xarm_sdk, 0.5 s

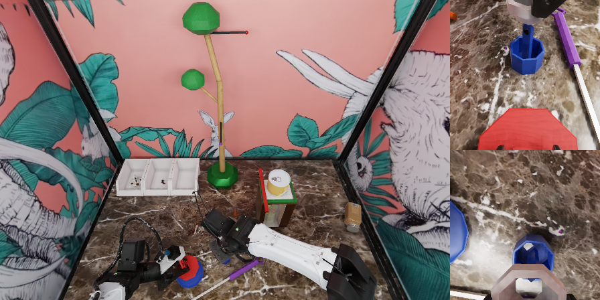R 249 30 110, 25 18 -95, 58 -82 0, 45. L 203 162 76, 30 -81 -51, -93 -37 4, 29. Camera -48 15 882, 70 1 -71, 0 -100 -1
right.set_servo_cartesian([248.8, 30.0, 110.5, -179.8, -18.0, 35.2])
right.set_gripper_position(420)
left.set_servo_cartesian([202.5, 162.1, 76.1, 175.6, -59.3, -64.2])
left.set_gripper_position(271)

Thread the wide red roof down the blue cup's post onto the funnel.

right.set_gripper_position(0)
left.set_servo_cartesian([205.7, 158.7, 89.2, 179.5, -62.1, -69.7])
left.set_gripper_position(0)
